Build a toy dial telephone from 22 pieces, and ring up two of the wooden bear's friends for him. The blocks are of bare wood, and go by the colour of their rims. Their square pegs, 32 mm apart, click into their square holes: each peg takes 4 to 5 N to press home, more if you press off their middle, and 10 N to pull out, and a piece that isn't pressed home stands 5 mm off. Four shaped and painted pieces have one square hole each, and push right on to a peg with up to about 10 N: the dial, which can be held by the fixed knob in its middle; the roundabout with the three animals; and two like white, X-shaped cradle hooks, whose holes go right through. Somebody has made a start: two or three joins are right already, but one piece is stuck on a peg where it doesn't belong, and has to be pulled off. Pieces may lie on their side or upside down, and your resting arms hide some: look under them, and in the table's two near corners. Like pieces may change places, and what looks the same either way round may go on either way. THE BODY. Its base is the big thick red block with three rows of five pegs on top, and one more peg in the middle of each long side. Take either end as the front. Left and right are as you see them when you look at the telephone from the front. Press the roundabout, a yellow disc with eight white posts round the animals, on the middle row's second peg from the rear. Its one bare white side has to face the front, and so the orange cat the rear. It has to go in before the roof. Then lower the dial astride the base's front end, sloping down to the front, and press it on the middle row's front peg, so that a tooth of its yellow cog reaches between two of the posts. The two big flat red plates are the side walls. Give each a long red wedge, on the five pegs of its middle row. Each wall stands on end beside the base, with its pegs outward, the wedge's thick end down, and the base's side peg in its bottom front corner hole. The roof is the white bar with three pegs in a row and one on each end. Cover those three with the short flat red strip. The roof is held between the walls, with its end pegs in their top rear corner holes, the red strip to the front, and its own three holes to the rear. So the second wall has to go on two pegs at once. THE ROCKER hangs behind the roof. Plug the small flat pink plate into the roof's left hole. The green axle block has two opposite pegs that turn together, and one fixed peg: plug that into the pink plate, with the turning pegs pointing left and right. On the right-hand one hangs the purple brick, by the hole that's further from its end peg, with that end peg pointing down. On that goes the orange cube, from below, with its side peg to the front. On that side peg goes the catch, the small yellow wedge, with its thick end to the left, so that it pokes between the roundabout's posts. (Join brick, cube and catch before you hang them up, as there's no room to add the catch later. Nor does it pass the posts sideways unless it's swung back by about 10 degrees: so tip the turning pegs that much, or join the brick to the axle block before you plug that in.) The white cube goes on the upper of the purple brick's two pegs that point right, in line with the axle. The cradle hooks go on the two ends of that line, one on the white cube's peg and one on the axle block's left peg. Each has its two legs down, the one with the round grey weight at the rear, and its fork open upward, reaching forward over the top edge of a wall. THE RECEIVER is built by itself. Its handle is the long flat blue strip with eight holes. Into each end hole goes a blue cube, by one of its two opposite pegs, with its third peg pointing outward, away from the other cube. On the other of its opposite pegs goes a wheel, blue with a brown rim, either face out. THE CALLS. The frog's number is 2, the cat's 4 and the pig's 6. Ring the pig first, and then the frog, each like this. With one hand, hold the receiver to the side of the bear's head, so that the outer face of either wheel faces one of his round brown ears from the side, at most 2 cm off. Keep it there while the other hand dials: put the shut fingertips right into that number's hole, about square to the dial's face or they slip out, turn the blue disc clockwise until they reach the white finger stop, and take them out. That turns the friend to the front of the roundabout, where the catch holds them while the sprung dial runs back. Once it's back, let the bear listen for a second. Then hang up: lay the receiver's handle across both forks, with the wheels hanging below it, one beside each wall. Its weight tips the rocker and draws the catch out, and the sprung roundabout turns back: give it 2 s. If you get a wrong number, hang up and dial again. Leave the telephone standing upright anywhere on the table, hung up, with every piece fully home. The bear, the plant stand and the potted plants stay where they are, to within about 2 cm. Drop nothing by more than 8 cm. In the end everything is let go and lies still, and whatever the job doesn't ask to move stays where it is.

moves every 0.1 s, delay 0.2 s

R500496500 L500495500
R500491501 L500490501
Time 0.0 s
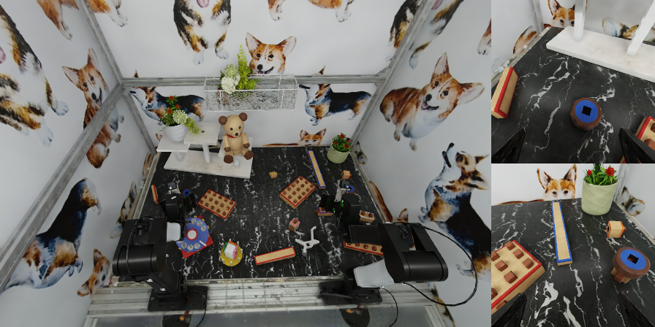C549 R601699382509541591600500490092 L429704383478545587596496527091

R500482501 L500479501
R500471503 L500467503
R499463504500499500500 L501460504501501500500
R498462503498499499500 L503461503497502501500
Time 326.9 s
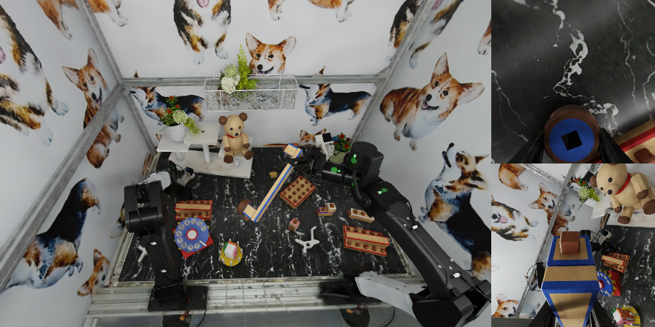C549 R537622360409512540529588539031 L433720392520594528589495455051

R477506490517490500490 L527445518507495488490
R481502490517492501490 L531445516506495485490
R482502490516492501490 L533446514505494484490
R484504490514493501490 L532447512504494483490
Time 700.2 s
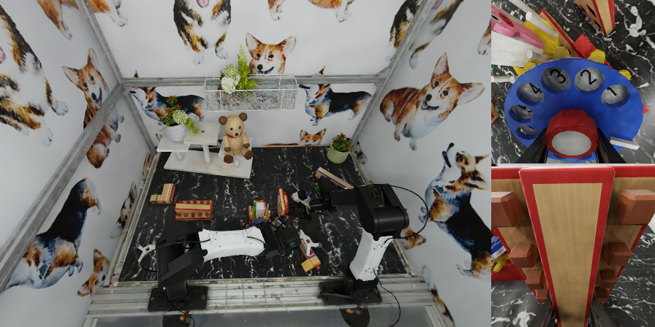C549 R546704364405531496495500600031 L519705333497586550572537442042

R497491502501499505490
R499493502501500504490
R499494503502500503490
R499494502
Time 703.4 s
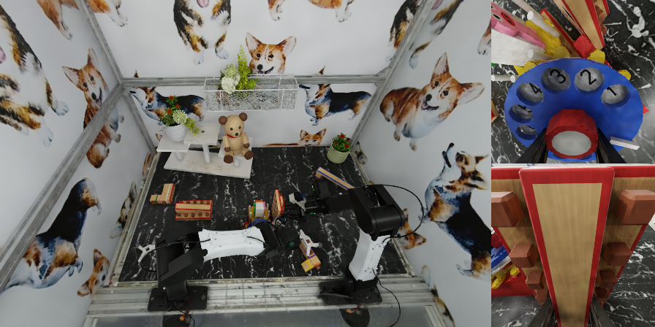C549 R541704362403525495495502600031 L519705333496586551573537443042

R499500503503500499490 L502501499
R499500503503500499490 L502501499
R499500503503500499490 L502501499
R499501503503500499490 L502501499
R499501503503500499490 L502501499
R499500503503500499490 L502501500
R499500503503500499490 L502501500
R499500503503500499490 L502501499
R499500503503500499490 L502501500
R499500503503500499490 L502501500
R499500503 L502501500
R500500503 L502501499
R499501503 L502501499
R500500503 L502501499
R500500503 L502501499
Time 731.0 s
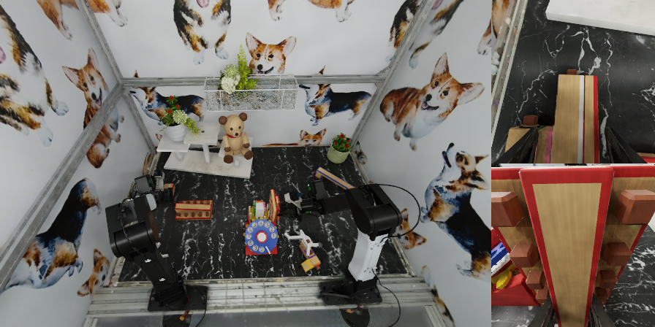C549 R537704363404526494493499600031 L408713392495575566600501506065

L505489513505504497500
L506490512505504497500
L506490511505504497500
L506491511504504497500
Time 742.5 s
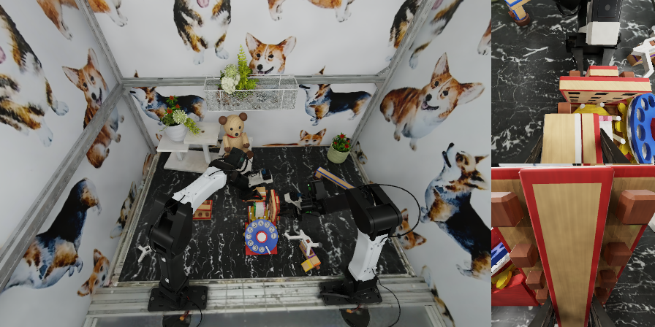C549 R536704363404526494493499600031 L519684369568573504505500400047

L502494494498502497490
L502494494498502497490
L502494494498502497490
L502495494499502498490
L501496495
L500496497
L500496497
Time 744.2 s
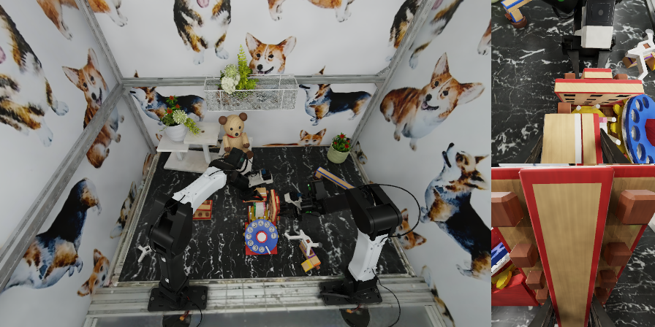C549 R536704363404526494493499600031 L520683368570572501504498400047

L500496499
L500496500
L501500499
L501503499
L501504499
L501507499501501499490
L500510498
L501511498
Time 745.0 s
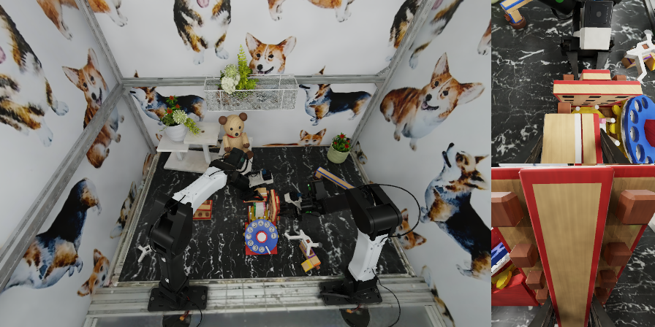C549 R536704363404526494493499600031 L520683367570572501503498400047

L502510498500502500490
L503508499
L503507499
L502508500
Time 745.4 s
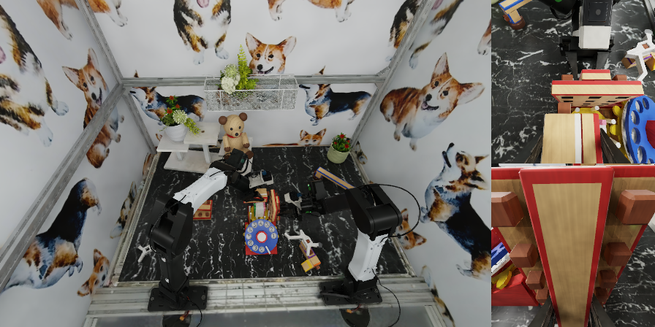C549 R536704363404526494493499600031 L521684367570571501502498400047

L502508500
L501508501
L501508501
L500508501
L500508501
L500508501
L500508501
L500508501
L500508501
L500508500
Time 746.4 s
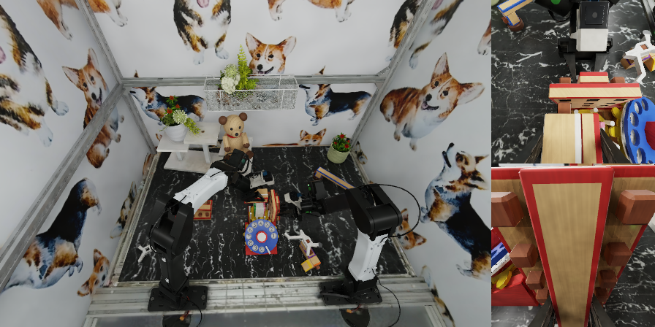C549 R536704363404526494493499600031 L521684367571571500501499400047

L499507499
L499506499
L499505498
L499505498
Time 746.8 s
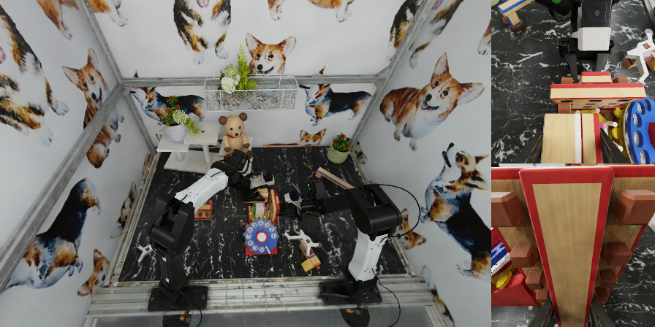C549 R536704363404526494493499600031 L521685367571571500501499400047

L499505498
L499505498
L499505498
L499504499
L499503499
L499503499
L499503499
L499503499
L499503499
L500502499
L500502500
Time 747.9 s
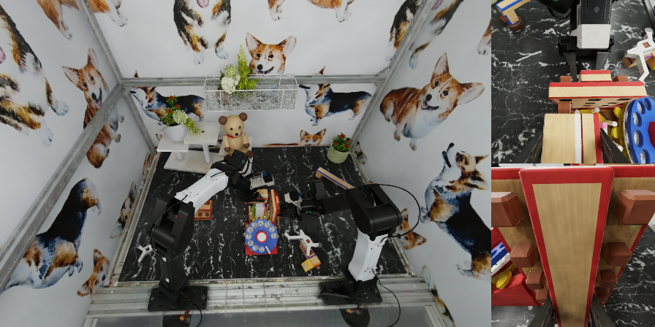C549 R536704363404526494493499600031 L521685367571571500501499400047

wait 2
L502501500
L505500500
L507500500
L509499501
L507498503
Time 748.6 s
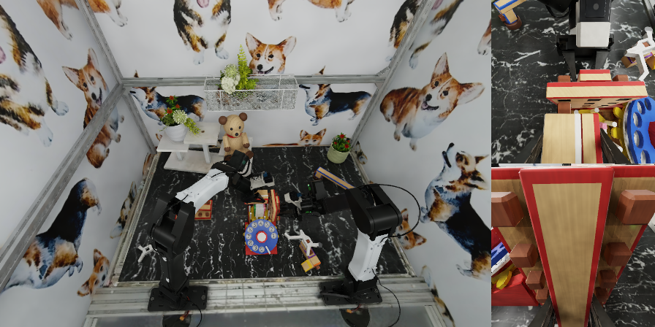C549 R536704363404526494493499600031 L522686366570571499500499400047

L507496503
L506496503
L506496503
L506496503
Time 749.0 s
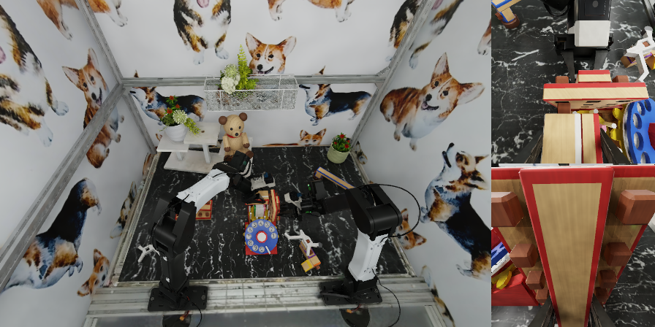C549 R536704363404526494493499600031 L522687366570571499501498400047

L507496503
L506496503
L506496503
L506496503
L506496503
L506496503
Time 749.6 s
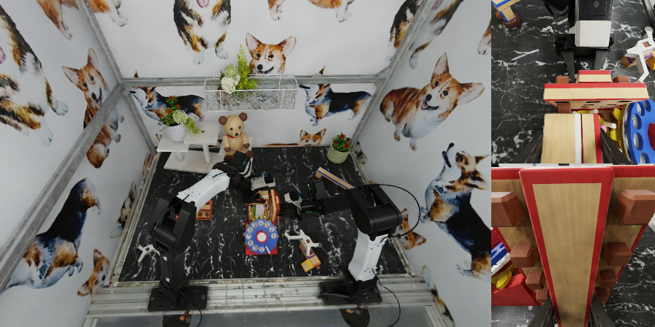C549 R537704363404526494493499600031 L522687366570571499501497400047

L506496502
L505496502
L505496501
L505496501
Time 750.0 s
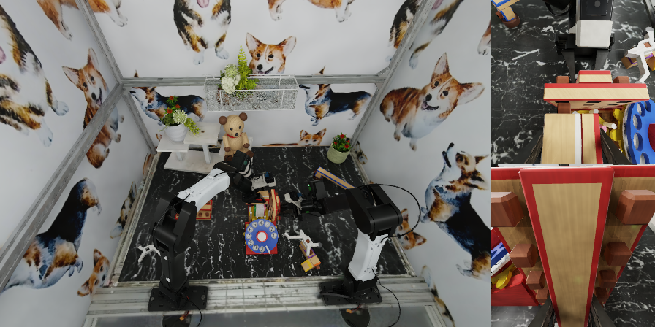C549 R537704364404526494494499600031 L523687366570572499501497400047

R498501498 L507492502504501497490
R497503497499499499490 L509488503505502495490
R497504496 L509487504506502495490
R498505496 L510485505506502495490
R498505496498500498490 L510484506507502494490
R498506495498500498490 L510482507507502494490
R498507495498500498490 L510482507508502494490
R498507494497500498490 L511481508508502493490
R498508494497500498490 L511480508508502493490
R498508494497500497490 L511479508509502493490
R497506495498499498490 L512481506507502493490
R496504495499499499490 L513484504506503493490
R496502497500499499490 L512487501505503494490
R496500498501499500490 L511490500504503495490
R497500499 L507492500503502497490
R498500499 L504495501503501498490
L504495501502501498490
L504494501502501498490
L504494501502501498490
L504494501502501498490
L504494501502501498490
L504494501502501498490
L504495501502501498490
L504495501
L504495501
L504495501
L504495501
L504495501
R498502498499500499490 L507490503504501497490
R498504497 L510486505506502495490
R498505496498500498490 L511484506507502495490
R498507495498500498490 L511482508508502494490
R498508495497500498490 L512480509508502493490
R498509494497500497490 L512478509508502492490
R498510493496500497490 L512477509509503492490
R498511493496500497490 L513476510509503492490
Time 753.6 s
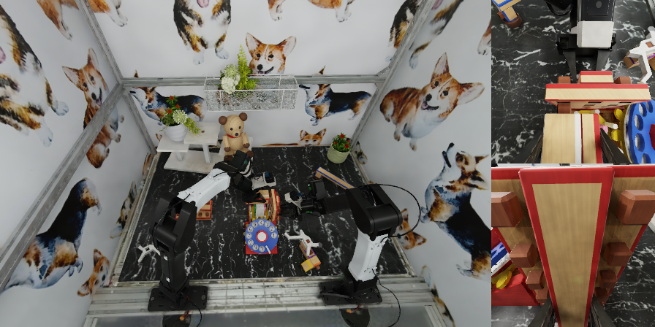C549 R537704364404526494494500600031 L523686367569572500502498400047

R498511492496500497490 L513475510509503491490
R498512492496500496490 L513475509509503491490
R497509493497499497490 L512481506507503492490
R497506494497499498490 L508485503504503494490
R497503496499499499490 L507490500502503495490
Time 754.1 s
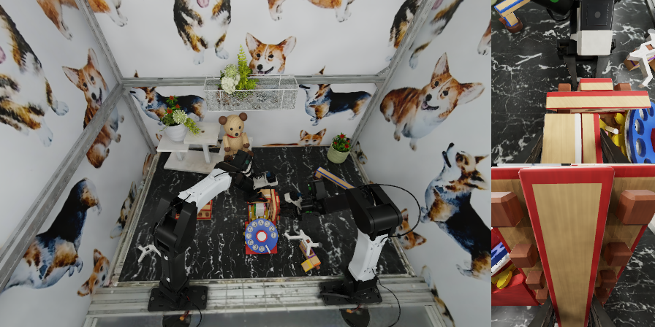C549 R537704364404526495494499600031 L524686367570571501501500400047

R497500497500499500490 L506494498501502496490
R498500498 L502497498500501498490
R499500498 L498499499499500499490
L498499499
R499500498 L498499499
R499500498 L498499499
R499500498 L498499499
L498499499
R499500498 L498499499
L498499499
L499499499
R499500498 L499499499
R499500498
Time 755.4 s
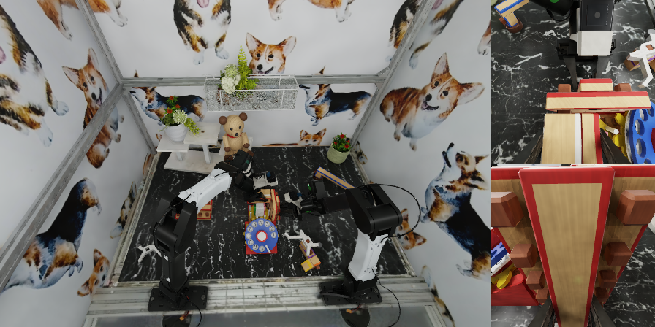C549 R537704364404527494494499600031 L524686367570571500501500400047

hold
R499500498
R499500498
hold
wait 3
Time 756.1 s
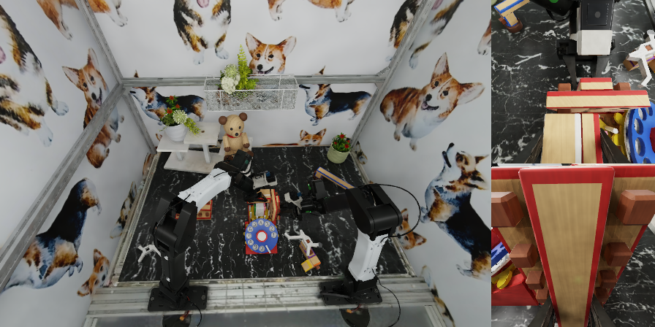C549 R537704364404527494494499600031 L524686367570571500501499400047

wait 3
R500497499501499501490 L498505501500498503490
R500494500502499503490 L496510503499496506490
R498494499502498502490 L501507503500497504490
R497494498502498502490 L506503502501499502490
R494494496503497502490 L512499501503501499490
R492494495503496502490 L518494500504503497490
R491495494503496502490 L522491499505504495490
R489495494503495502490 L526487498506506493490
R488494493504495502490 L530484497507507491490
R486494492504494502490 L535480496508509489490
R486494492504494502490 L534480496508509489490
R486495492504494502490 L534481496508508489490
R487494492504494502490 L534480496508508489490
R487494492504494502490 L534481496507508489490
R490494494503495502490 L524488499506505493490
R493494496503497502490 L515495501504502497490
R496494498502498502490 L507501503502500501490
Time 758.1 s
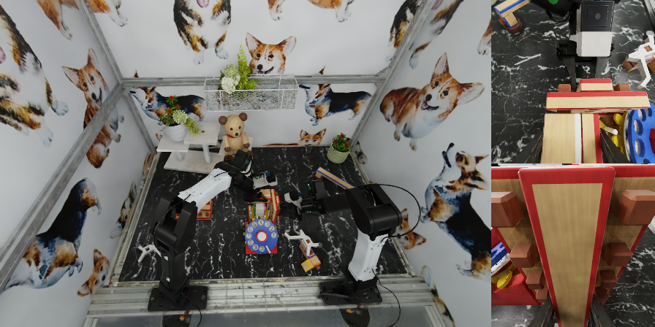C549 R537704364404527494494498600031 L524686367570571500501499400047

R499494500502499502490 L498507504501497504490
R502494501501500503490 L489513505499495509490
R506494503501501503490 L479520505497492513490
R505494503501501503490 L480519505497492512490
R505494503 L480519505497492512490
R505494503 L482519503497493512490
R505494503501501503490 L482519503497493512490
R502497501500500501490 L494509501499497507490
R500500500500500500490 L507500499501500501490
L506500500
L505500501
L504500501
L504500501
L504500501
L504500501
L504500501
L504500501
L503500501
L502500501
